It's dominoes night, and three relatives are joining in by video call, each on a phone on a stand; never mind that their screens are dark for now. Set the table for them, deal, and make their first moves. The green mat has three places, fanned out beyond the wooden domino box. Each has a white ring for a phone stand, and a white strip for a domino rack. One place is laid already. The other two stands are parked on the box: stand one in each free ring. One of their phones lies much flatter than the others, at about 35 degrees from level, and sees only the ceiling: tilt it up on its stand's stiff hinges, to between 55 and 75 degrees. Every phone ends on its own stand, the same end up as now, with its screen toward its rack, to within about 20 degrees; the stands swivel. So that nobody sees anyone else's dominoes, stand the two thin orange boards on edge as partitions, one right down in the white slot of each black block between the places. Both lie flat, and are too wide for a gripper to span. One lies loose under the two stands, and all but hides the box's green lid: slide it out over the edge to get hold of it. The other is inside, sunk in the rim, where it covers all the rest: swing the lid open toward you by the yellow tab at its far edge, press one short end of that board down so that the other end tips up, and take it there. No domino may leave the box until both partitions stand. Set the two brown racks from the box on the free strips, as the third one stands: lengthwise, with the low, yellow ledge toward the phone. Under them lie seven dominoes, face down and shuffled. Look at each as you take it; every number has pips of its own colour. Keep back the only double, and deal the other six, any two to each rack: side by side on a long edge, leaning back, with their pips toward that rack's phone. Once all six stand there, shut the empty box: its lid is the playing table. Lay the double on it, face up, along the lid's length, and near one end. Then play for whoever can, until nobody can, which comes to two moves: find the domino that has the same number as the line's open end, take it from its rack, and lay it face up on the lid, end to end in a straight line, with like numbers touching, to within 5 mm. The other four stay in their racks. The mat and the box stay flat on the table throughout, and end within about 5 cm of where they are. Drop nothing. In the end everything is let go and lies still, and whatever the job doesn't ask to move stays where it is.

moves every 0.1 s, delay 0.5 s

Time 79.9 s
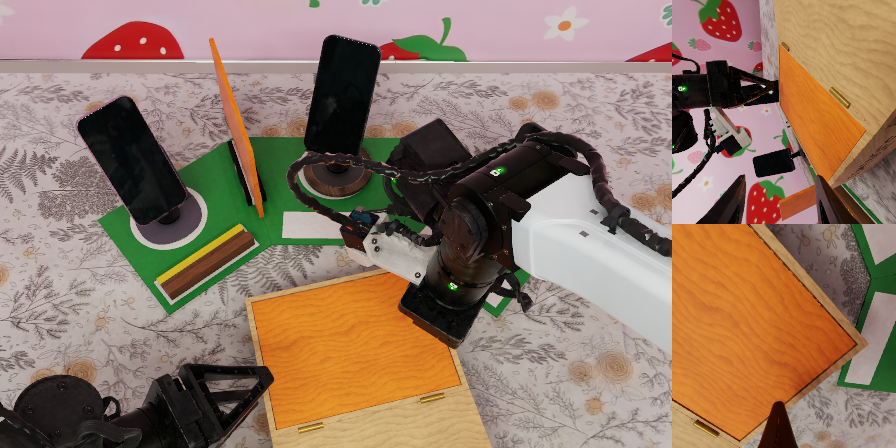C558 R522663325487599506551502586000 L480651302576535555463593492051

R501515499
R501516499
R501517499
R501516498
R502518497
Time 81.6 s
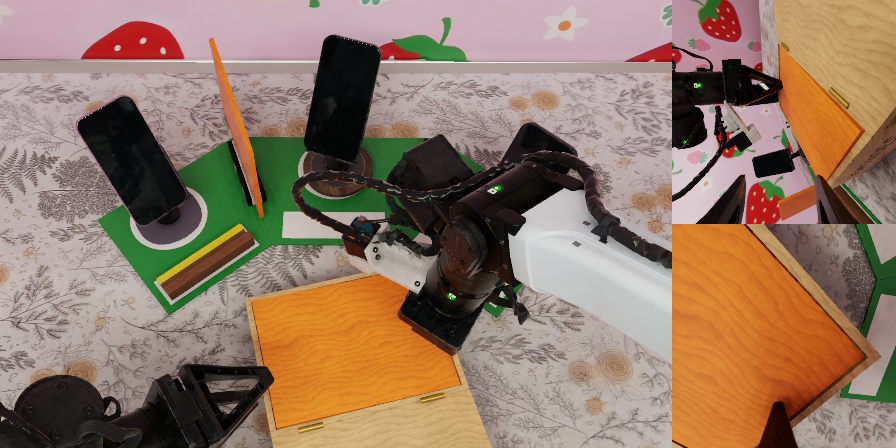C558 R523669325486599507552501585000 L480651302576535555463592492051

R502505498
R502505498 L504499503500500502500
R502505498 L509499506499500504500
R502505497 L513497510499499505500
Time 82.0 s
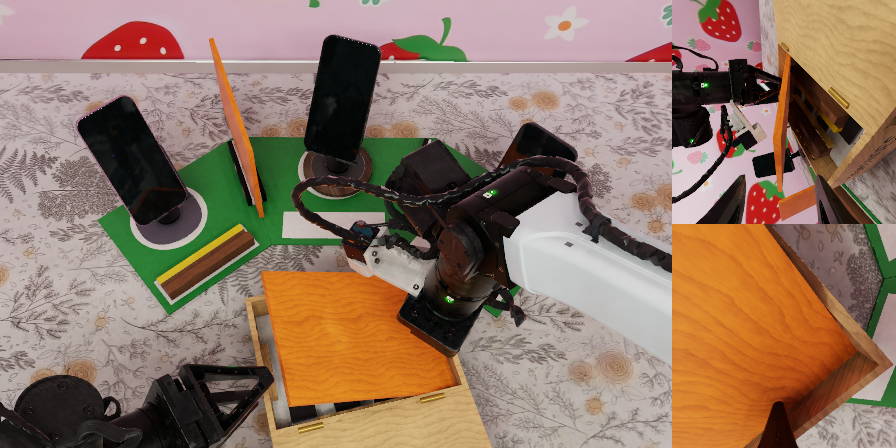C558 R523670325486599507552501585000 L480651302576535555463592492051

R502505497 L515489515501498504500
R502505498 L514488517503498502500
R502505498 L513491517503497501500
R502505497 L512494516503498500500
R502505497 L512491515505498498500
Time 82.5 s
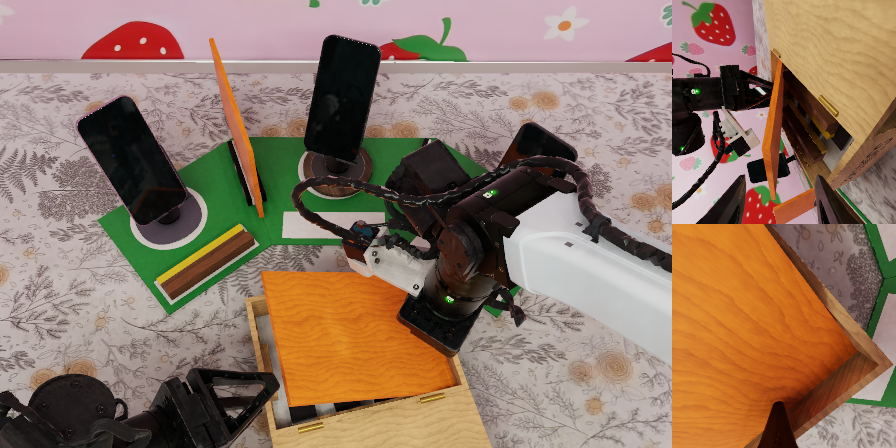C558 R523670325486599507552501585000 L482655301575541552458590488051

R502505498 L511486516506498496500
R502505498 L509482514507498495500
R502505498 L509482514506498495500
R502505497 L510483513506498495500
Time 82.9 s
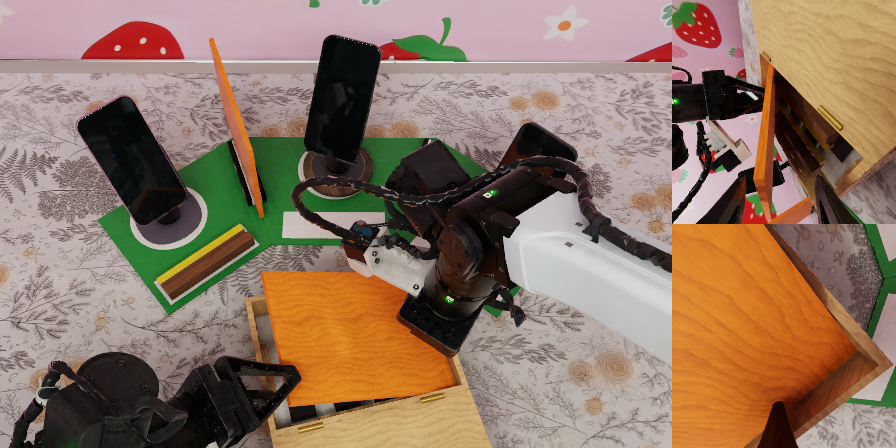C558 R523670325486599507552501585000 L486658304572548550453587485051

R502505497 L511486514505498496500
R502505498 L511486514505498496500
R502505498 L509484513505498495500
R502505498 L507481511505498495500
